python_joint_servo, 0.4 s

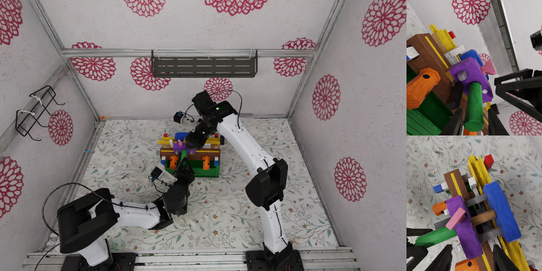R joints 31 122 131 -74 -18 -30, 386 -4 241, 19 48 -86, 92 -40 -3, 49. L joints -61 99 38 59 -60 -64, 313 27 199, 100 -3 0, -1 -47 88, 32. Camera -117 -51 881, 64 0 -77, -1 -100 -1
right.servo_j([0.545, 2.122, 2.282, -1.298, -0.322, -0.529])
right.gripper.move(0.049)
left.servo_j([-1.073, 1.732, 0.665, 1.027, -1.048, -1.122])
left.gripper.move(0.032)

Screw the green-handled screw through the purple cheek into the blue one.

right.gripper.move(0.050)
left.servo_j([-1.073, 1.732, 0.664, 1.027, -1.048, -1.119])
left.gripper.move(0.027)
